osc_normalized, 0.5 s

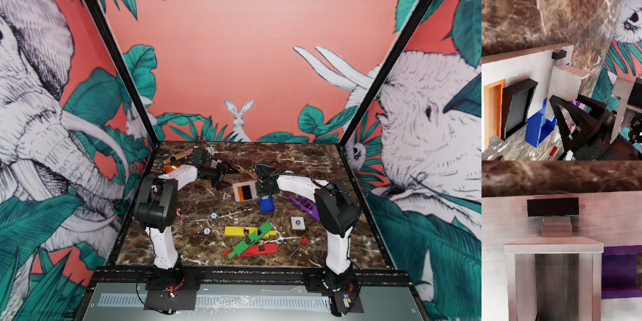R 375 -66 41, 37 4 -93, 15 -99 2, 30. L 397 89 119, 18 -85 -50, 29 -44 85, 78. Camera -129 56 874, 64 -1 -77, 1 -100 1

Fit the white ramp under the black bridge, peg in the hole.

[0.028, 0.015, -0.006, 0.000, 0.000, 0.000, 0.68, 0.000, 0.000, 0.000, 0.000, 0.000, 0.000, -0.62]
